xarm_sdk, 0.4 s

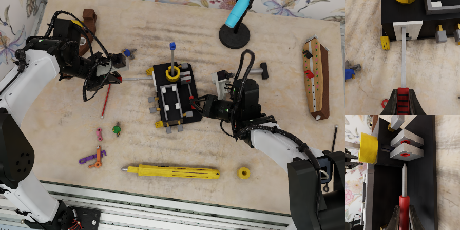R 396 -35 39, 27 82 -50, 18 -55 -81, 12. L 429 215 78, 15 -59 -79, -97 -24 -1, 16. Camera 159 1 764, 25 4 -97, 13 -99 -1
right.set_servo_cartesian([396.1, -34.6, 39.2, -121.5, -17.2, -7.6])
right.set_gripper_position(114)
left.set_servo_cartesian([429.1, 215.3, 77.8, -179.5, -37.4, -76.5])
left.set_gripper_position(145)

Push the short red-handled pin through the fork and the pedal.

right.set_servo_cartesian([396.1, -34.6, 39.3, -121.5, -17.1, -7.7])
right.set_gripper_position(0)
left.set_servo_cartesian([437.6, 190.8, 73.2, -180.4, -36.1, -76.0])
left.set_gripper_position(0)
